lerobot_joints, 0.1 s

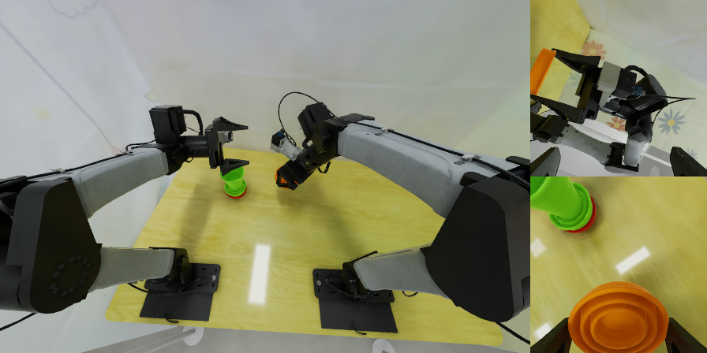R joints 22 85 61 -48 -21 -25, 273 -58 119, 15 44 -89, 78 -61 -17, 77. L joints 0 79 43 7 83 -89, 286 63 236, 11 -99 -6, 46 0 89, 92. Camera -45 -15 575, 57 5 -82, 5 -100 -3
{"right_j1.pos": 21.9, "right_j2.pos": 84.6, "right_j3.pos": 61.4, "right_j4.pos": -48.3, "right_j5.pos": -20.6, "right_j6.pos": -24.5, "right_grip.pos": 83, "left_j1.pos": -0.2, "left_j2.pos": 78.8, "left_j3.pos": 43.3, "left_j4.pos": 6.7, "left_j5.pos": 82.7, "left_j6.pos": -88.7, "left_grip.pos": 100}

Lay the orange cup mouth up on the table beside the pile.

{"right_j1.pos": 26.6, "right_j2.pos": 92.8, "right_j3.pos": 66.7, "right_j4.pos": -51.8, "right_j5.pos": -9.5, "right_j6.pos": -21.6, "right_grip.pos": 79, "left_j1.pos": -0.3, "left_j2.pos": 78.9, "left_j3.pos": 43.4, "left_j4.pos": 7.5, "left_j5.pos": 82.5, "left_j6.pos": -89.5, "left_grip.pos": 100}
